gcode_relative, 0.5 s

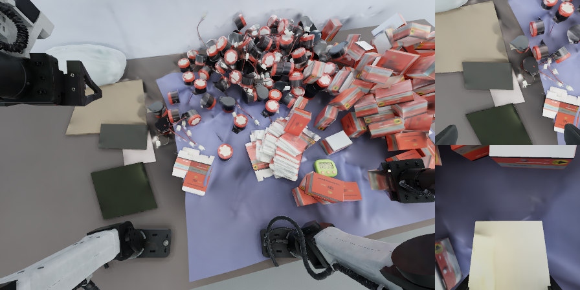R 167 -491 84, 27 -24 -93, -96 -10 -25, 51. L 278 274 317, 50 0 -87, 0 -100 0, 94. Camera 58 -3 561, 41 0 -91, 0 -100 0

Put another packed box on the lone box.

T1 G91 G1 X-5.4 Y-6.7 Z0.4 A16.3 B-0.5 C-12.5 S45.6
